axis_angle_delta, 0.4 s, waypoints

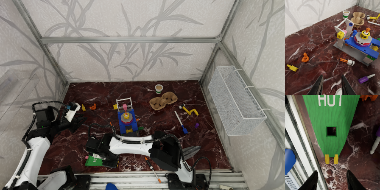R 98 82 71, 2 5 -100, 98 -18 1, 50. L 285 251 202, 66 -56 -50, -65 -76 0, 31. Camera -121 -72 892, 63 0 -78, -1 -100 0

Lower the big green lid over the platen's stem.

right position: -0.1 -0.2 0.2; rotation: -0.87 0.39 0.30 0.6; gripper: 5.1
left position: 0.0 0.0 0.0; gripper: 3.2
